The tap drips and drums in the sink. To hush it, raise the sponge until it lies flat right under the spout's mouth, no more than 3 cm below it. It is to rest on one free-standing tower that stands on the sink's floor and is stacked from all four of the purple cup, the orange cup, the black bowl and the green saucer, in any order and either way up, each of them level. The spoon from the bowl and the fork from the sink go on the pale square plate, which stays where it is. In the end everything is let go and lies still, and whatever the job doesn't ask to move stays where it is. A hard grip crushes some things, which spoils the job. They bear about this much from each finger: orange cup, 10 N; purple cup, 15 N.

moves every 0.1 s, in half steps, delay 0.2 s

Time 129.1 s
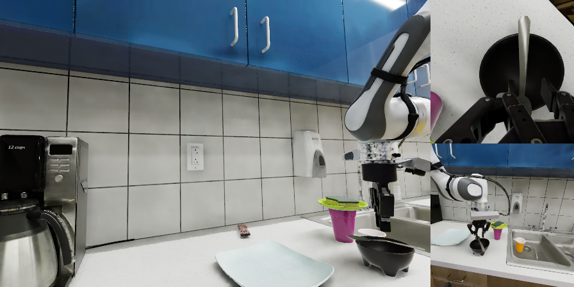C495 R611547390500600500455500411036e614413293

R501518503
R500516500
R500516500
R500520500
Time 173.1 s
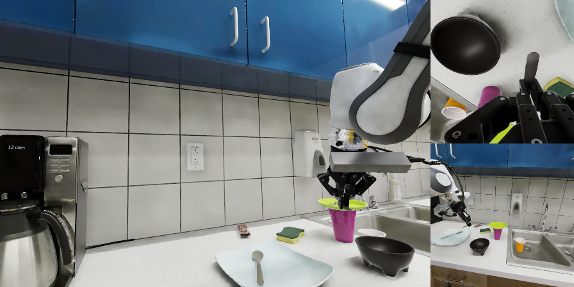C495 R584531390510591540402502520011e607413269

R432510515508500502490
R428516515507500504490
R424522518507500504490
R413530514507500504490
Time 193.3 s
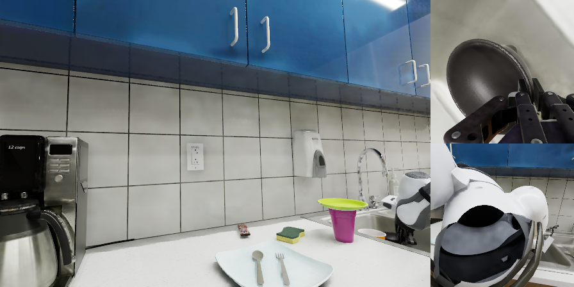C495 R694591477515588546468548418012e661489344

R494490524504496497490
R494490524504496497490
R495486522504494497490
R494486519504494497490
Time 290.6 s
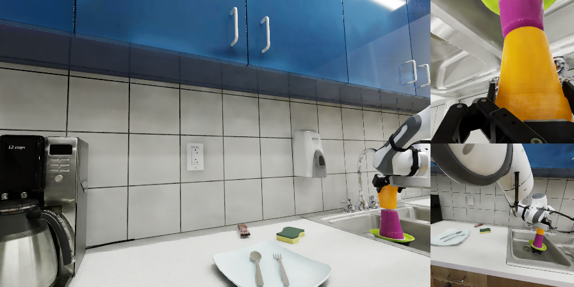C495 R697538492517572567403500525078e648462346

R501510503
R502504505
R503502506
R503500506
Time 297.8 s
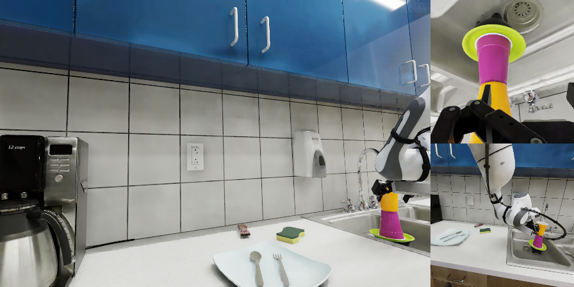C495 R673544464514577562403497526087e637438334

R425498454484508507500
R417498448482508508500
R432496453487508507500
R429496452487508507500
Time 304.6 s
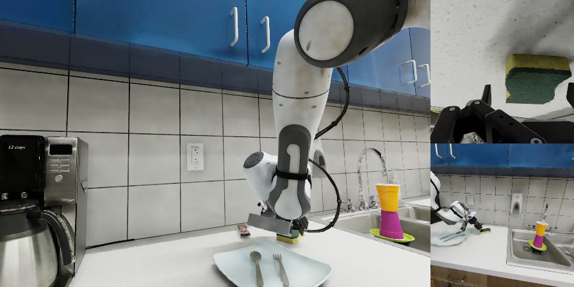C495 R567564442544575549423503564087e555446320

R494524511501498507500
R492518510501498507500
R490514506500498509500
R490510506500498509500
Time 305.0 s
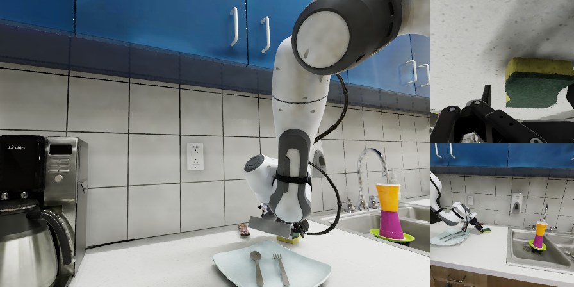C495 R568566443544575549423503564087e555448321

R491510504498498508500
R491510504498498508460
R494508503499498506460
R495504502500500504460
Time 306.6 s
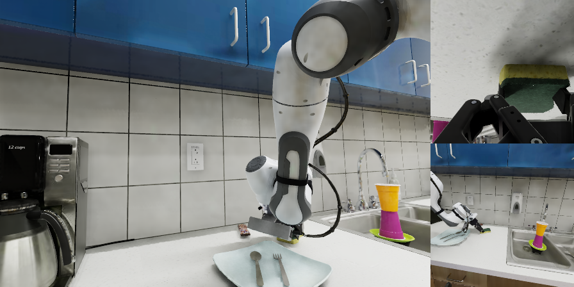C495 R567567444541577550422501563057e555448322

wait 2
R504478497
R505458498
R536440501
R568430501
R594436499
R602448497499498497490
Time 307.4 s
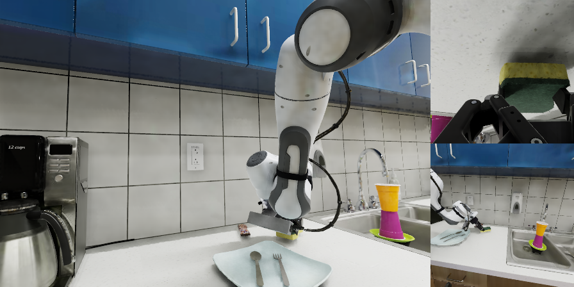C495 R568563446540577550422499563057e557446322

R600460496
R595466497
R592470498
R590468499
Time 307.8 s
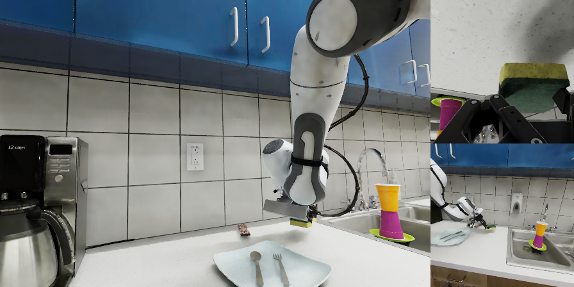C495 R583554448541576550423500563057e563440322

R589466501500494500490
R589466501500494500490
R589466501500494500490
R589466501500494500490
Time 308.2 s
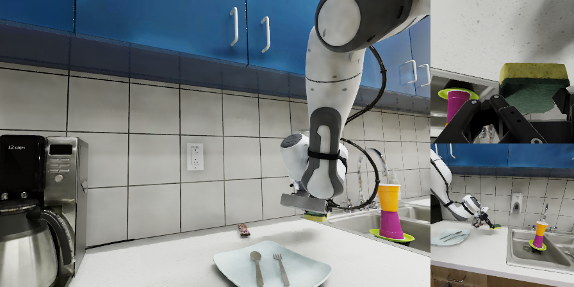C495 R597550449541576550422500563057e569437324

R588466503500494500490
R588466503501494498490
R588466503501494498490
R588466503501494498490
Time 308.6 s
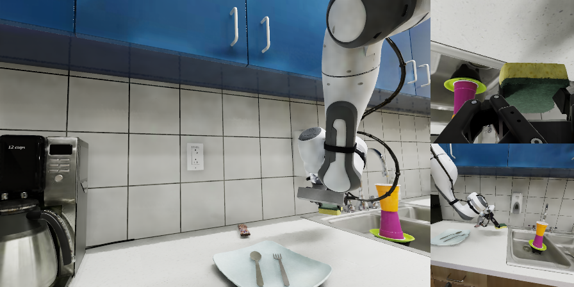C495 R613544451540576551421500562057e577433326

R586468502500494500490
R585468503500494500490
R583470502500494500490
R579470505500494500490
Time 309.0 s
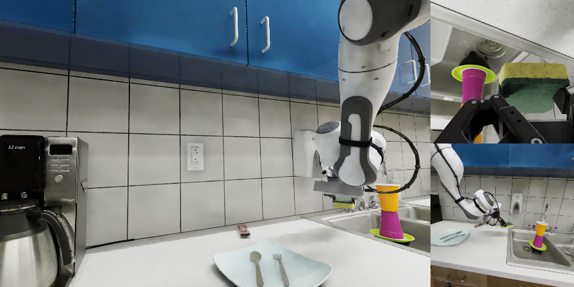C495 R625540452540576551421500561057e583431327

R579470507500494500490
R578468511500494500490
R579468514501494498490
R583466516501494498490
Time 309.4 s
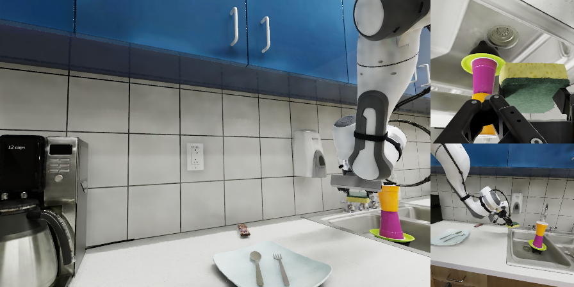C495 R639535453539576552420500560057e592429327

R583468516499494497490
R582470518
R582472518
R582474518500496500490
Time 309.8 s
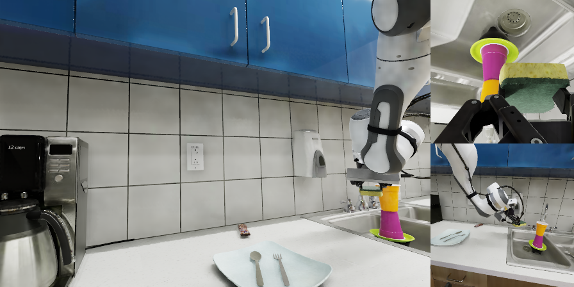C495 R653530454539576553419500559057e602427327

R578478516
R555490512
R546498516
R537504520
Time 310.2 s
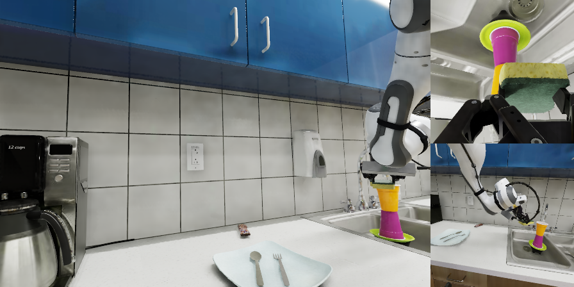C495 R667524456538575554418500557057e610426327

R535508524
R536512522
R526518519
R518526521494500499490
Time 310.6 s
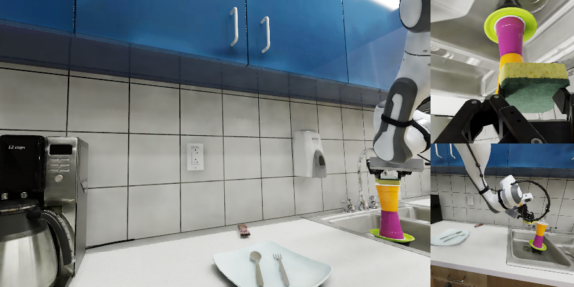C495 R673521458537575556417499556057e615427327

R513532523494500499490
R512534525494502499490
R513534526494502499490
R515534527
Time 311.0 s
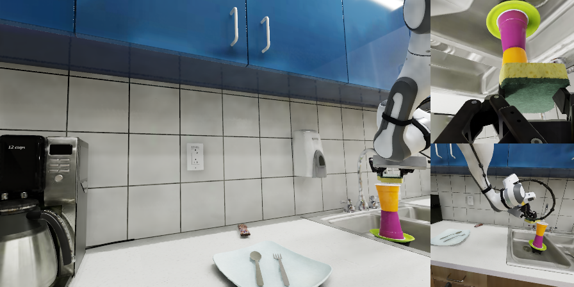C495 R677519460537574556417499556057e617427328

R515534527
R513534523
R508532518
R504532514
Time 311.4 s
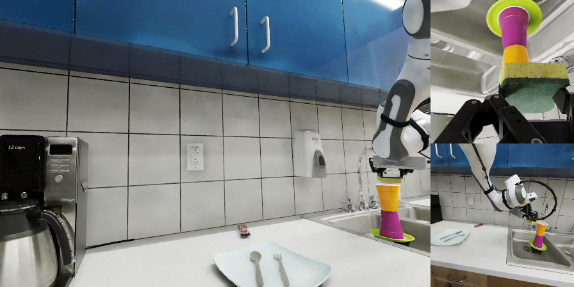C495 R678520462537574556417499556057e618429330

R501532510
R500532509
R501532507
R500528509
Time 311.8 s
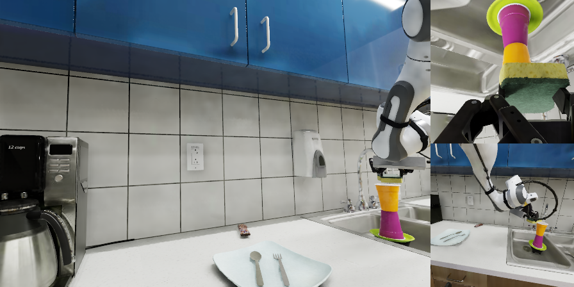C495 R679520463537575555417500556057e619430331

R501520507
R500510504
hold
R500496500
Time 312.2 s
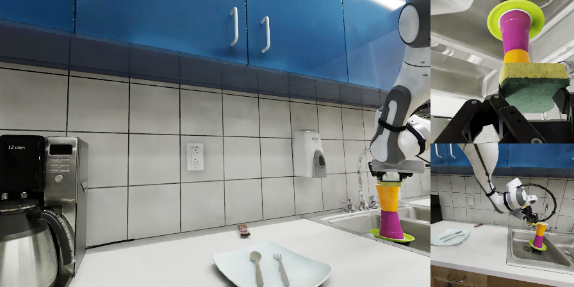C495 R679524464537576554417501556057e619431333

R499494497
R499496497
R498498495
R498498495
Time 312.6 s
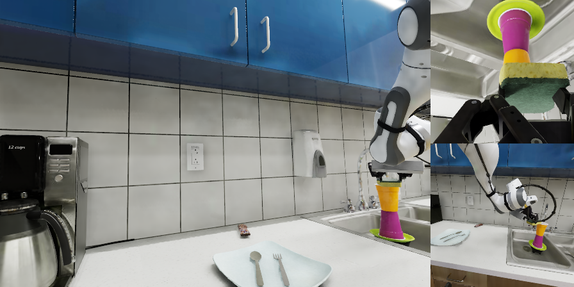C495 R679524465537576554417501556057e619432334

R498498495
R498498495
R498498495
R498498495
R498498495
R498498495
R498500495
R498500495
R497502496
R497502496
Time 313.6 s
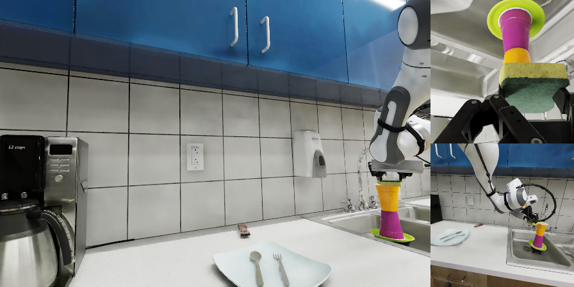C495 R679523465538576554418501557057e619432333

hold
hold
hold
hold
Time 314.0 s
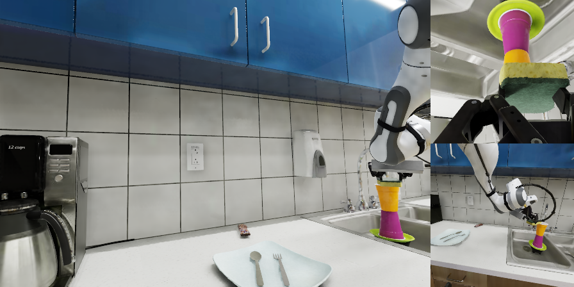C495 R679524464537576553418501557057e618431333

hold
R504498505499500502490
R507498508496500503490
R509498512495500504490
R512496520493498505490
R515494527494496503490
R517494528494496503490
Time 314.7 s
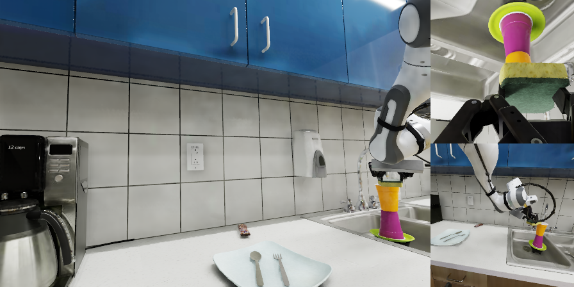C495 R679524464537578551419500558057e619431333

R519496531
R518502533
R519506536
R520510538
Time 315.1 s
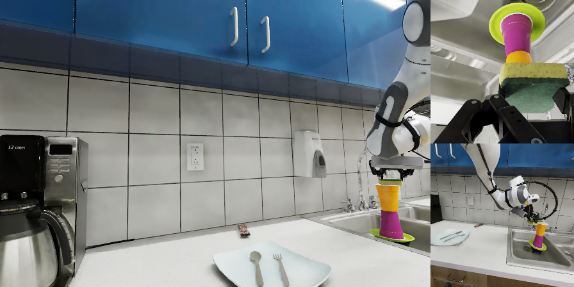C495 R681522465535579549419500558057e621432333

R521512541
R520510538
R522510539
R522510539
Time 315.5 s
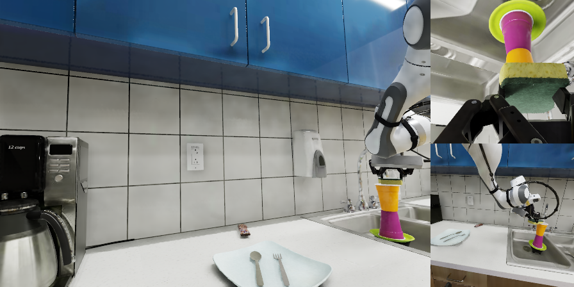C495 R682522466535580549419500558057e622433334

R522510539
R521510541
R521510541
R520510538
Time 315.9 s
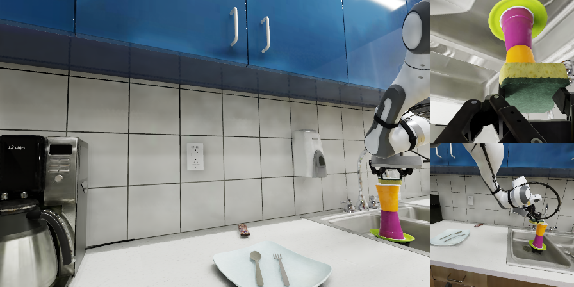C495 R683523469535580549419500558057e623434336

R518510537
R519510536
R519510536
R519508536
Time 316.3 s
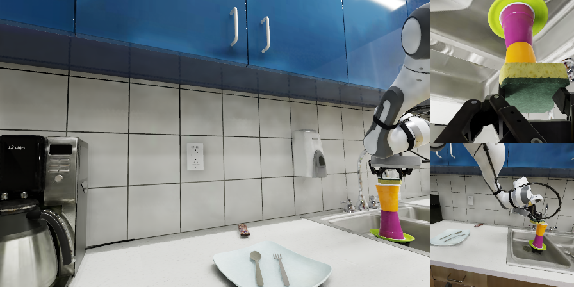C495 R685523471535580549419500558057e623436337

R517508535
R517508535
R517510535
R517510535
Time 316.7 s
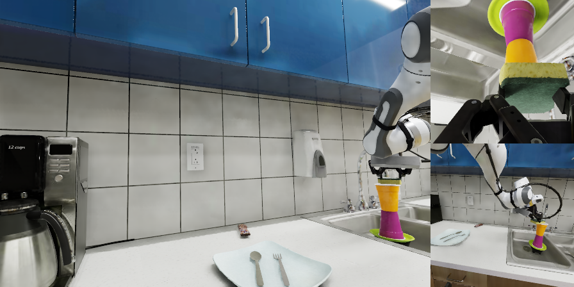C495 R686523472536580549419500558057e624437338

R520510534
R520510534
R520510534
R517510535
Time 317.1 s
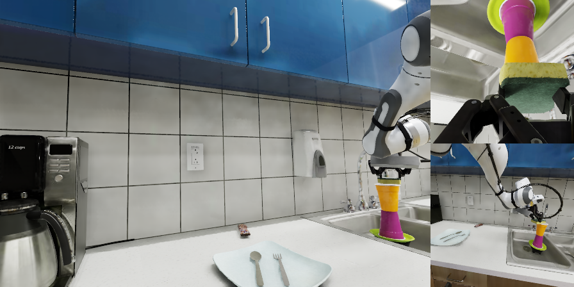C495 R687523474536580549419500558057e625438339

R517510535
R517510535
R517510535
R518510533
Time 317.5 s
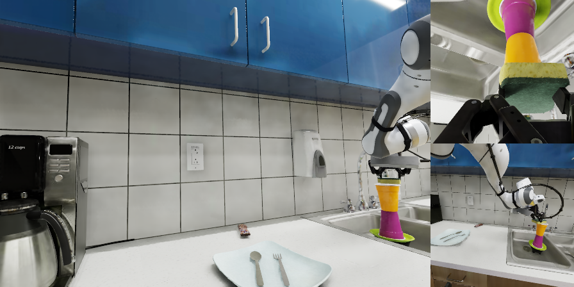C495 R688523476536580549419501558057e625440341

R519510536504494497490
R521510537504494497490
R517510535504494497490
R519510536505494496490
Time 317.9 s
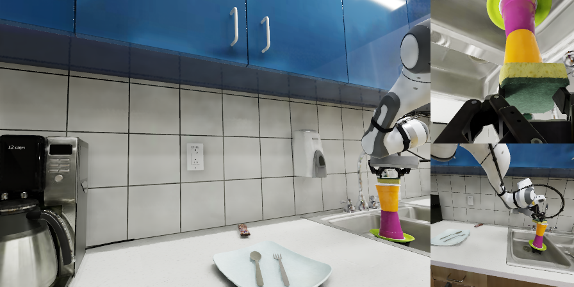C495 R689523477536579549419501558057e626441342

R520508538506494497490
R523508540506494497490
R525508541506496497490
R525508541506496497490
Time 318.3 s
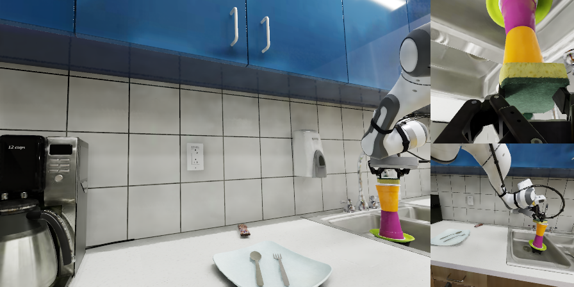C495 R690523479536579550419501558057e627443343

R523508542506494497490
R523508542505494498490
R523508540505494498490
R523508540504494497490
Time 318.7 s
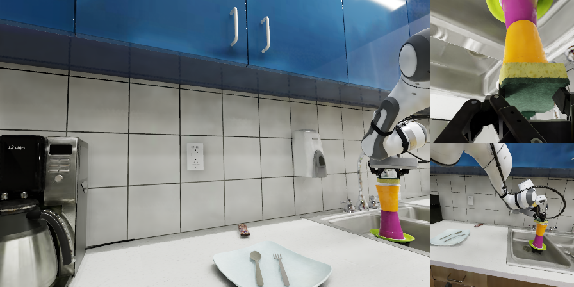C495 R692523481537578550419501558057e627445344

R523508540503494499490
R520510538
R517512535
R517512532
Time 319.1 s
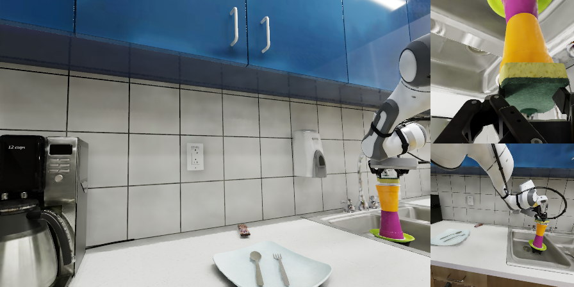C495 R694523484537577551419501558057e628447346

R514518528
R513522526
R513522523
R512518520
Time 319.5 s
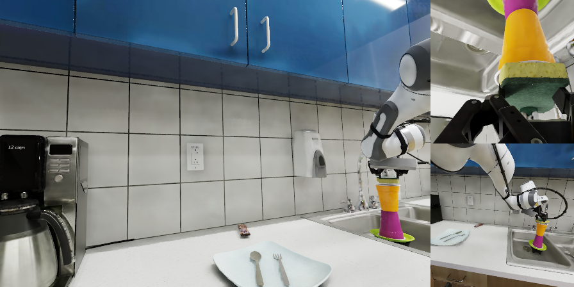C495 R694523485537577552418501558057e629449347

R512514520
R510510519
R510510519
R510510519
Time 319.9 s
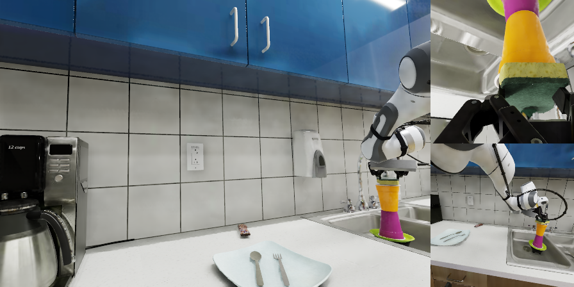C495 R695524486537577551419501558057e630450347

R509510516
R508506514
R504502509
R500498504
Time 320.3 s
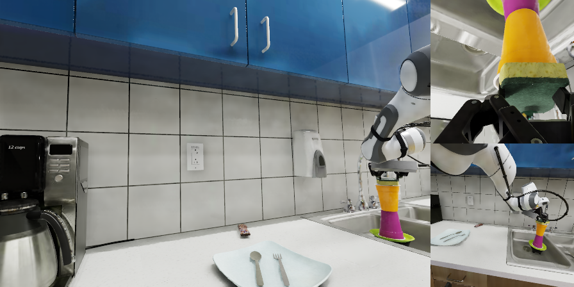C495 R696526487536577552418500557057e631452348

R497498501
R496498498
R497498496
R497500496
